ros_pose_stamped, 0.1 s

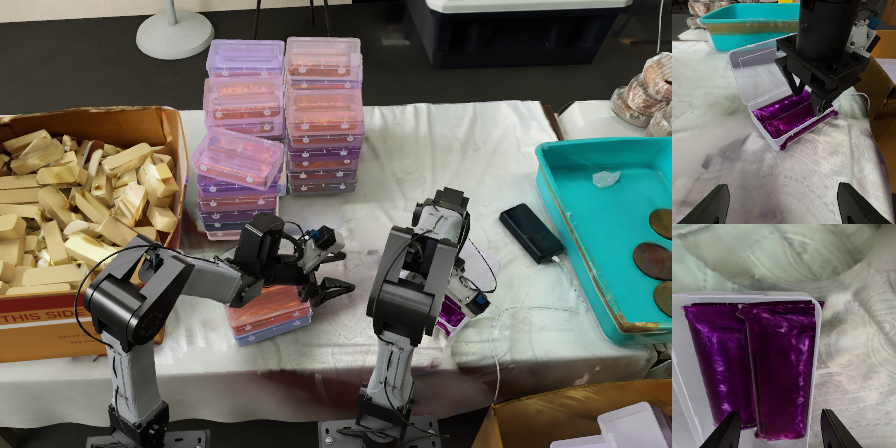R 262 -330 65, 5 -8 -100, -68 73 -9, 53. L 279 -158 130, 13 -93 -34, -99 -14 -1, 71. Camera -433 -86 1138, 63 -5 -77, -7 -100 1
right_pose: {position: {x: 0.2622, y: -0.3305, z: 0.0648}, orientation: {x: -0.365, y: 0.930, z: -0.047, w: 0.007}}
right_gripper: {position: 0.0532}
left_pose: {position: {x: 0.2789, y: -0.1583, z: 0.1303}, orientation: {x: 0.614, y: -0.540, z: 0.437, w: 0.375}}
left_gripper: {position: 0.0707}

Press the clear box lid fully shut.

right_pose: {position: {x: 0.2753, y: -0.3306, z: 0.1314}, orientation: {x: -0.382, y: 0.921, z: -0.066, w: 0.030}}
right_gripper: {position: 0.0529}
left_pose: {position: {x: 0.2789, y: -0.1583, z: 0.1302}, orientation: {x: 0.614, y: -0.540, z: 0.437, w: 0.376}}
left_gripper: {position: 0.0699}
